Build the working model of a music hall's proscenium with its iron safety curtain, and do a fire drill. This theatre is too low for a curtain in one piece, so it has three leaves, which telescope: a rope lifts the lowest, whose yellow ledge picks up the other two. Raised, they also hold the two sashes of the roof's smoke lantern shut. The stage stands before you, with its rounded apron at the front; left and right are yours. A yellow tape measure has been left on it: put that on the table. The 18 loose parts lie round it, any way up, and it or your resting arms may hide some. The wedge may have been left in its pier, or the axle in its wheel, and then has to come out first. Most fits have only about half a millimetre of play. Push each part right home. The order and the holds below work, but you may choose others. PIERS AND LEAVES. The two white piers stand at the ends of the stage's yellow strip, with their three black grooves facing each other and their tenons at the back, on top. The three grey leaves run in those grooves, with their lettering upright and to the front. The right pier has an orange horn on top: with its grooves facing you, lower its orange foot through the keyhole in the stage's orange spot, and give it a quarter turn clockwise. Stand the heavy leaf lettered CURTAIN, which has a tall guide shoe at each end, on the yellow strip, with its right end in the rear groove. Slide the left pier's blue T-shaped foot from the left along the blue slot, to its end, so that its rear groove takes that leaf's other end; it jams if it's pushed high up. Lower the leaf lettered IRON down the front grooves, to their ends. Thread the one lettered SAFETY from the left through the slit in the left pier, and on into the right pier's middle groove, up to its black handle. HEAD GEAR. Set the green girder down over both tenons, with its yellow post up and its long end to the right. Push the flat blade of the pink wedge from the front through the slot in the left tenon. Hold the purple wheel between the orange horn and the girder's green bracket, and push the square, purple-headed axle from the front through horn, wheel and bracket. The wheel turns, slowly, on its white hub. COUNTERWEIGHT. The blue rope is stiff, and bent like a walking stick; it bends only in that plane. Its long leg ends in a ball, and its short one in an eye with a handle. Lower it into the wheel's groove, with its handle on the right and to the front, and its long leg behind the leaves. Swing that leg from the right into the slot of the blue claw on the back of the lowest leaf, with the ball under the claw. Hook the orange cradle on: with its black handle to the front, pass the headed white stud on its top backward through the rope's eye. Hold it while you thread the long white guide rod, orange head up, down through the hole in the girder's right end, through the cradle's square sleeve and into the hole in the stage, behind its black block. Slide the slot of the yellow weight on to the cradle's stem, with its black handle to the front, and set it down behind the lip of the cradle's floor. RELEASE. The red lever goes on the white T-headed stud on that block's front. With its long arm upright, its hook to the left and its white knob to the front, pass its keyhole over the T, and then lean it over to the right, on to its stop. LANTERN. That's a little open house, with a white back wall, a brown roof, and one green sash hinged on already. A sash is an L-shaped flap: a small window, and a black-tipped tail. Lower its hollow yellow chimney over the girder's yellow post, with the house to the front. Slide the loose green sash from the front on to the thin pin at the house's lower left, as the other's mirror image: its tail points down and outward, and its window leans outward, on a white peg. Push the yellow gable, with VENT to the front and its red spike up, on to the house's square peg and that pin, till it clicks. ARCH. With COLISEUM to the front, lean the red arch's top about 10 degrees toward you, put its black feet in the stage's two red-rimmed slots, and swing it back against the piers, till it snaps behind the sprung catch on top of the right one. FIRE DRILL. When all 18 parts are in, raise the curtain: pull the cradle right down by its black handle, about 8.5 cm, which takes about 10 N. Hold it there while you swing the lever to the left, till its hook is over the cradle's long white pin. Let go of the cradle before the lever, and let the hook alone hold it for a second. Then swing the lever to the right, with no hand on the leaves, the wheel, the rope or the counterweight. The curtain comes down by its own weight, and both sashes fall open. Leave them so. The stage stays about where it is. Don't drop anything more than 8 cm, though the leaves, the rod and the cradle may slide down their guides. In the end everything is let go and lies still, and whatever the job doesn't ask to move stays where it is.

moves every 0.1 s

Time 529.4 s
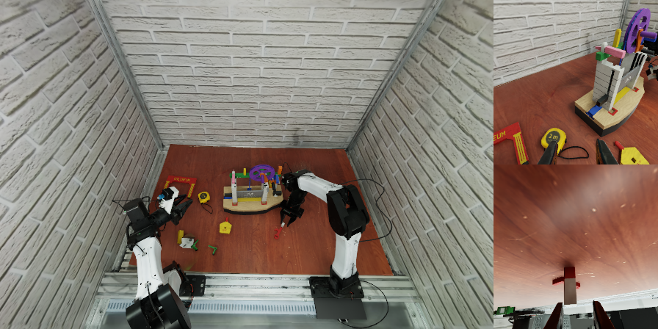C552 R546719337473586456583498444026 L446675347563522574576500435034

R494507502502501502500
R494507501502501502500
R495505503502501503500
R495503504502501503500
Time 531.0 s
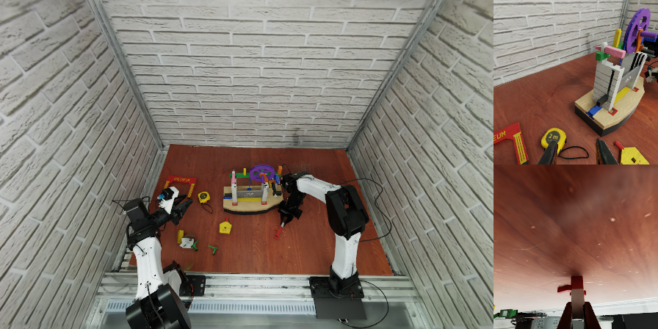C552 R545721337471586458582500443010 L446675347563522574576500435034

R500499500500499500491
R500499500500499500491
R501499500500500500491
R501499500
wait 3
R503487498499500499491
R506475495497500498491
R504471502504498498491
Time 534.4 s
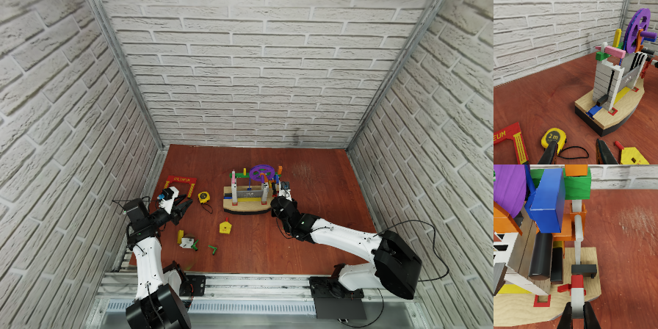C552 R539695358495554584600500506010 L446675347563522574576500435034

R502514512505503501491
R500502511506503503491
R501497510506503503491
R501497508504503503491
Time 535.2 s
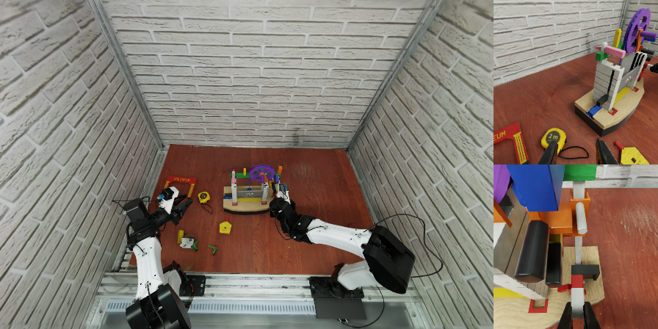C552 R539698360495552586600501505010 L446675347563522574576500435034

R502496504503502502491
R501496502
R500496502
R500496501
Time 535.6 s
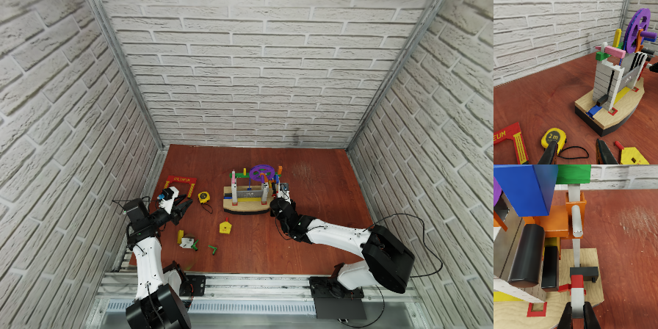C552 R539698360496550586600501504010 L446675347563522574576500435034

R500497501
R500497501
R499498500
hold
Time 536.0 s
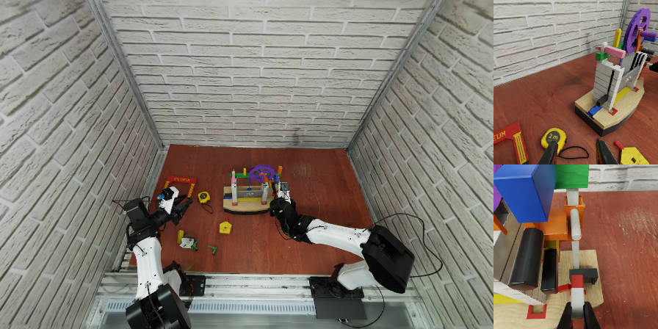C552 R539697361496550587600502504010 L446675347563522574576500435034

hold
R499499502
R500500504500500500491
R499500504
R499500504
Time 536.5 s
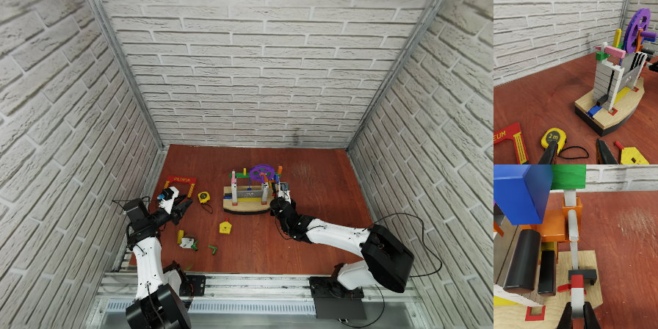C552 R540698361497550587600501503010 L446675347563522574576500435034

R498499504
R498498504
R498497505
R497497505
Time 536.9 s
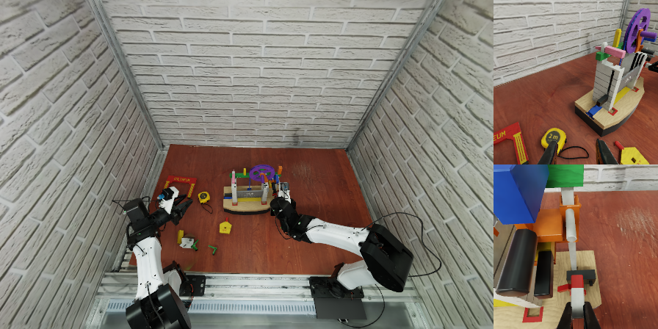C552 R540698362497550587600501502010 L446675347563522574576500435034

R496497505
R496497505
R496497506
R496497507
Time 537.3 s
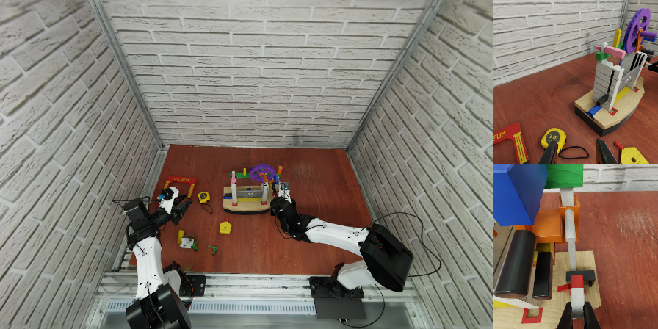C552 R540698362497550587600501503010 L446675347563522574576500435034

R496497507
R496497507
R496497507
R496497507
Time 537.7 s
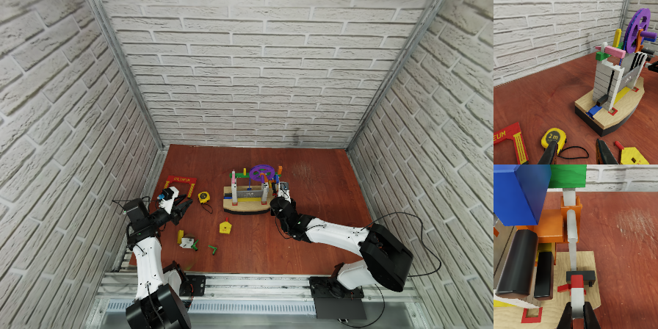C552 R540698362497550587600499503010 L446675347563522574576500435034

R496497507
R496497507
R496497507
R496497506
R496497506
R496497506
R496497506
R496497506
R496497506
R496496503
R495497500
R495496498
R495496495501499503491
R495496495501500503491
R497496496
R496496497
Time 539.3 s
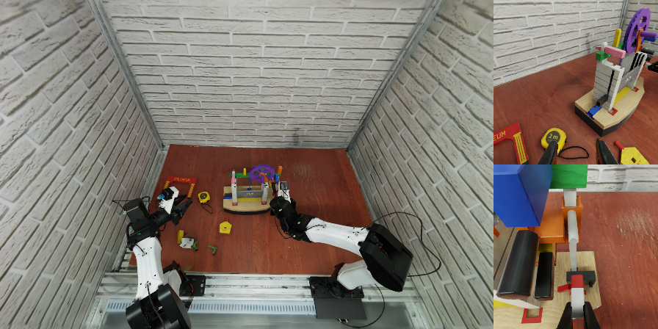C552 R540698362498550587600500503010 L446675347563522574576500435034

R497497497
R497496497
R497497497
R497497497
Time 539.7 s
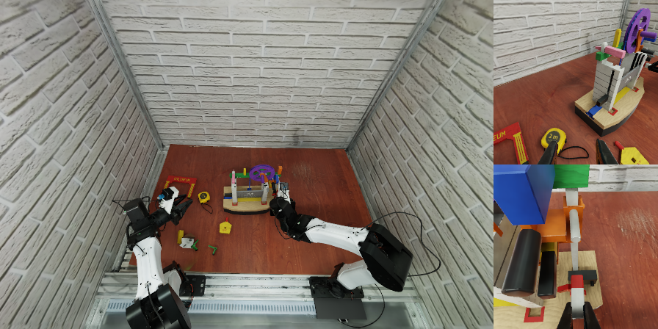C552 R539698362497550587600501503010 L446675347563522574576500435034

R498497498
R500497499
R501497500
R501498500
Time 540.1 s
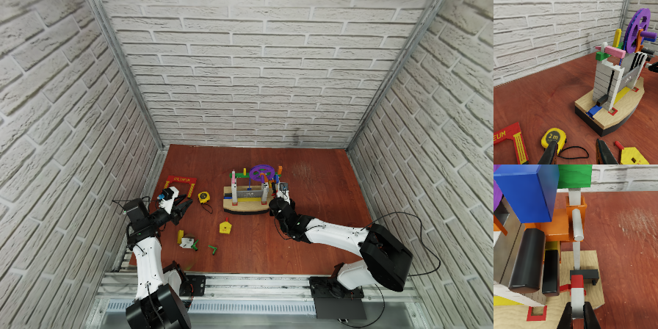C552 R539698361497549587600501503010 L446675347563522574576500435034

R501498500
hold
hold
hold
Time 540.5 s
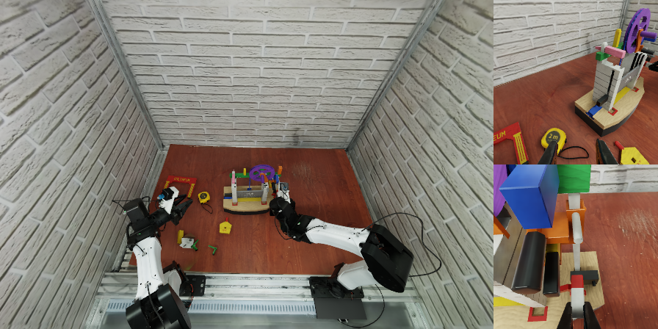C552 R539697361497549587600502503010 L446675347563522574576500435034

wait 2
R501500502
R501500504
R501500504
R500500504
R499500504
R499500505
R498500505
R498500506
R498500506
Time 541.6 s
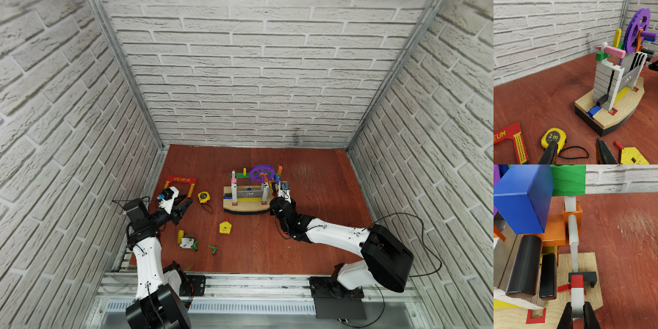C552 R540697362497549587600502502010 L446675347563522574576500435034

R497500507
R497500507
R497500507
R497500507
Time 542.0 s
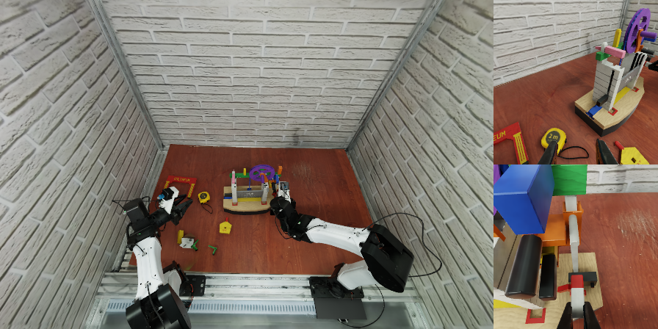C552 R540697362497549587600502503010 L446675347563522574576500435034

R497500507
R497500507
R497499506
R497498505
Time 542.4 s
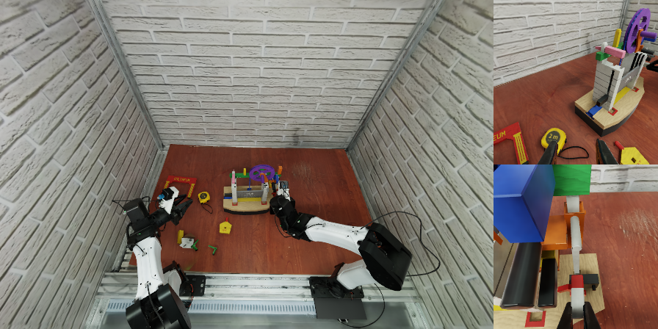C552 R539697363496550587600502503010 L446675347563522574576500435034

R498498502
R499498501
R499498500
R499498500
R499498500
R499498500
R499498500
R499498500
R499498500
R499498500
hold
R500498502
R501499504
R501499504
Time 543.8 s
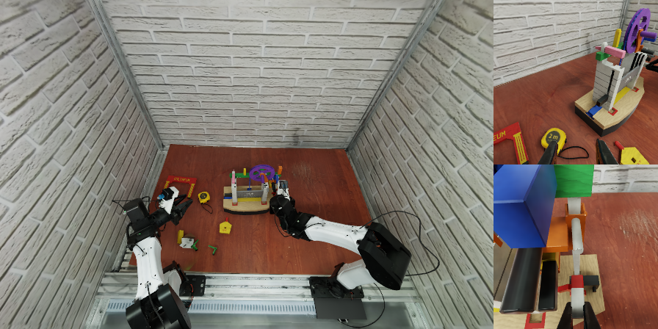C552 R539697364496550587600501504010 L446675347563522574576500435034

R500500505
R500500506
R500500506
R500500505
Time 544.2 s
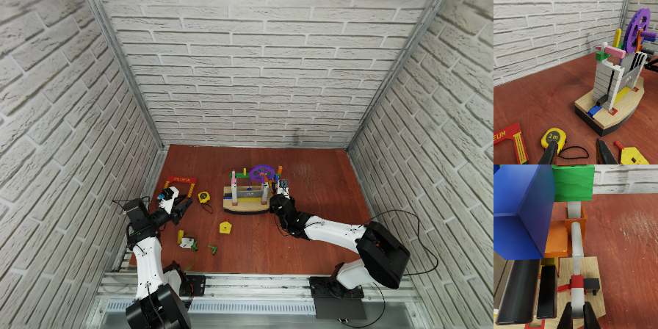C552 R539697364496549587600501504010 L446675347563522574576500435034

R500500503
R500500503
R500500503
R500500503
R500500503
R500500503
R500500503
R500500503
R500500503
R500500503
R500500503
R500500503
R503500502500500508506
R507500502500500516500
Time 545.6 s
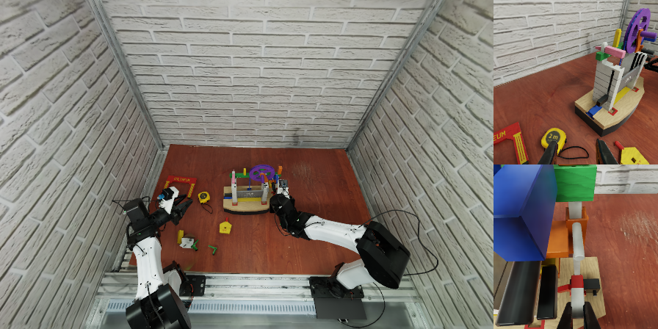C552 R539697365496549587600501504010 L446675347563522574576500435034

R510501501500500523500
R512503499500500527500
R512504498499500528500
R513504499498501529500
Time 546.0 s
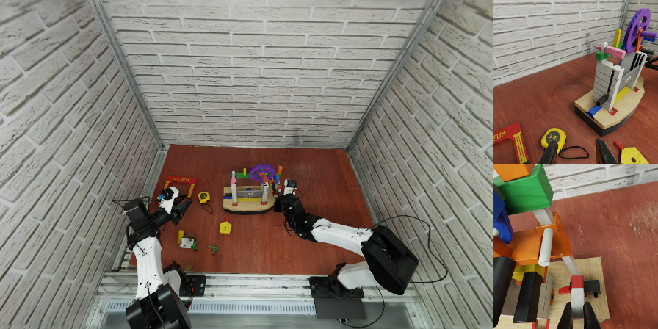C552 R542697365484547587597524505010 L446675347563522574576500435034

R513505499498501530500
R512506499498501529500
R512507499498501529500
R511508499498500529500
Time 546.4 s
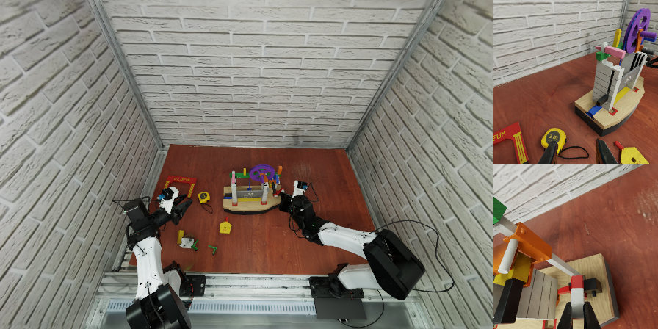C552 R545698365472542587587549505010 L446675347563522574576500435034

R510508499498500529500
R509509499498500529500
R508509499498500528500
R508509499498500528500
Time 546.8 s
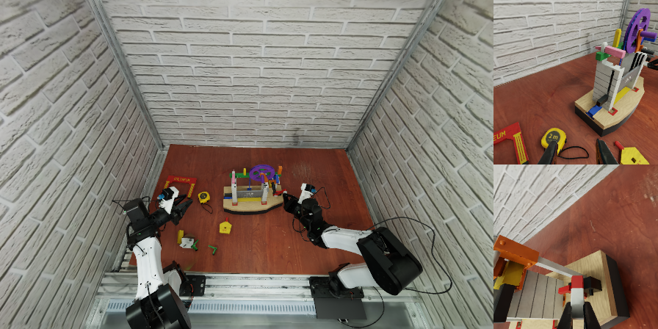C552 R548700365462533586571570505010 L446675347563522574576500435034

R505507499498500521500
R504507498497500520500
R504508498497500520500
R503507498497500519500
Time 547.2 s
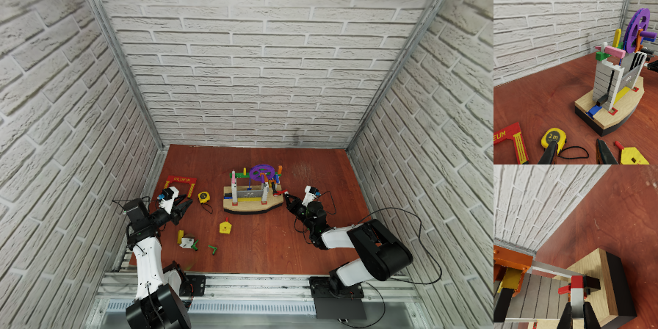C552 R550702366457527586559580504010 L446675347563522574576500435034

R503508498497500520500
R502508498497500521500
R501506498497500517500
R500504498497499512500
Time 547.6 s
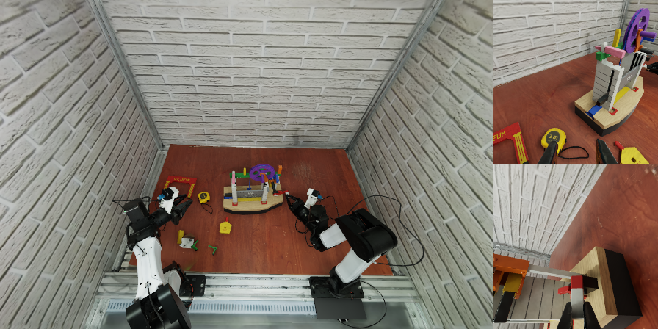C552 R551704366453519586544590504010 L446675347563522574576500435034

R499502497497499507500
R498502497498499505500
R498502497498500504500
R498501497498500503500
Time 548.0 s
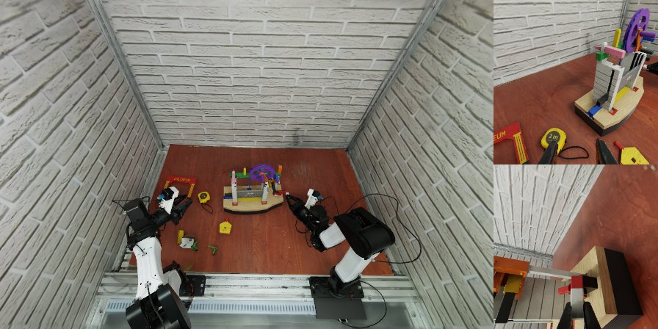C552 R551704366453518586541591503010 L446675347563522574576500435034

R498501497498499503500
R498501497498499502500
R498501497
R498501497
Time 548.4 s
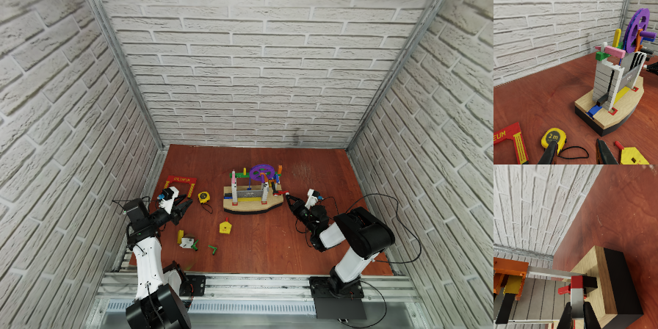C552 R551704366453519586540592502010 L446675347563522574576500435034

R498501497
R498500497
R498500498
R499500498
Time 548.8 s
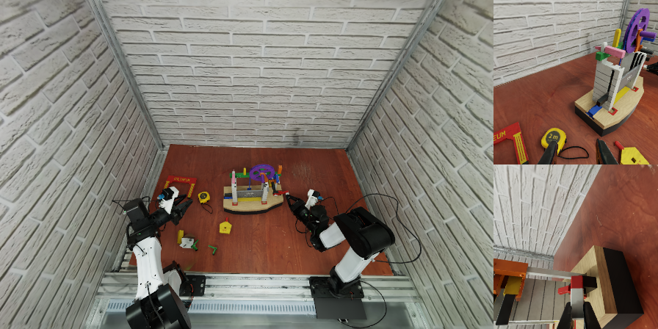C552 R551704366453519586539592501010 L446675347563522574576500435034

hold
hold
R499500498
R499500498
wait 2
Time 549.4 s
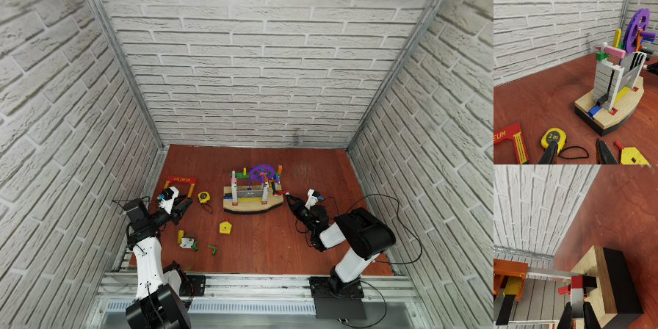C552 R551704366453519586539592501010 L446675347563522574576500435034

hold
hold
hold
R500500500500500500516
R500499501500500500516
